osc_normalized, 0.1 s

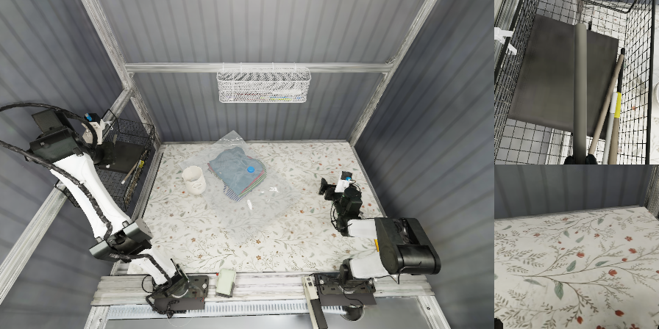R 377 -337 129, 96 -13 -24, -14 -99 -3, 95. L 325 504 392, 63 16 -76, 15 -99 -8, 7. Camera -120 62 885, 63 -1 -78, -2 -100 0

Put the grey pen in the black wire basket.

[0.000, 0.000, 0.000, 0.000, 0.000, 0.000, -1.00, 0.017, 0.006, -0.092, 0.043, 0.090, -0.027, 1.00]
